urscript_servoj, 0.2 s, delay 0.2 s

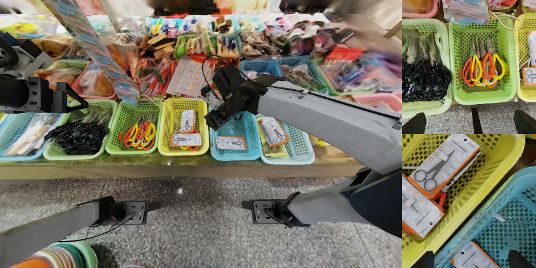R joints 34 100 81 -46 -3 -8, 343 -69 157, 32 28 -90, 68 -73 1, 75. L joints 13 78 99 -85 7 12, 277 353 328, 47 -2 -88, -2 -100 2, 92. Camera 54 -11 575, 46 0 -89, -1 -100 -1
servoj([0.5891, 1.7493, 1.4146, -0.8010, -0.0565, -0.1479]) # right
rq_move(47) # right
servoj([0.2297, 1.3567, 1.7341, -1.4775, 0.1252, 0.2112]) # left
rq_move(0) # left

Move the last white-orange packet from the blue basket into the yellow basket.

servoj([0.4213, 1.5874, 1.2430, -0.8463, -0.2714, -0.5745]) # right
rq_move(49) # right
